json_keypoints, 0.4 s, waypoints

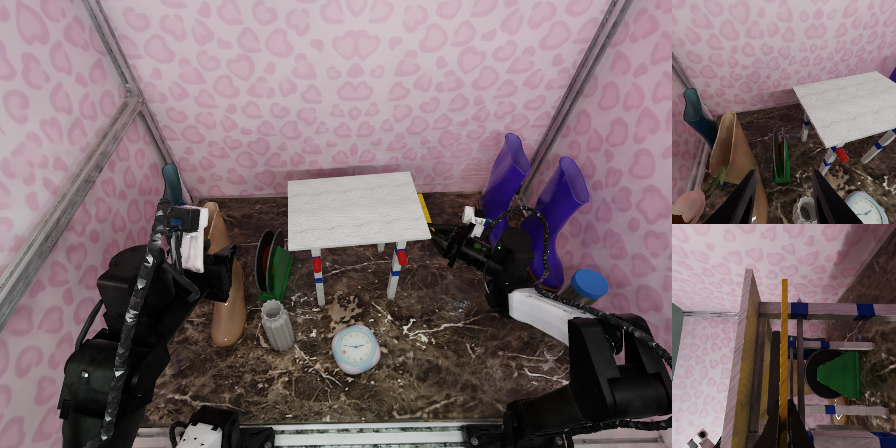R 392 -151 252, 63 77 1, 1 0 -100, 5. L 229 255 416, 92 -19 -34, -21 -98 0, 44. Camera -119 55 892, 64 1 -77, -1 -100 -2
{"right": {"points": [315.7, -243.6, 251.3, 391.6, -150.8, 264.6, 391.9, -150.8, 239.7]}, "left": {"points": [118.8, 278.5, 457.7, 222.4, 224.1, 416.3, 235.7, 286.5, 416.6]}}

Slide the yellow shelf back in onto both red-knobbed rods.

{"right": {"points": [315.1, -244.0, 249.6, 394.0, -153.6, 260.1, 394.1, -153.6, 240.1]}, "left": {"points": [118.7, 278.5, 457.7, 222.4, 224.1, 416.3, 235.7, 286.7, 416.7]}}
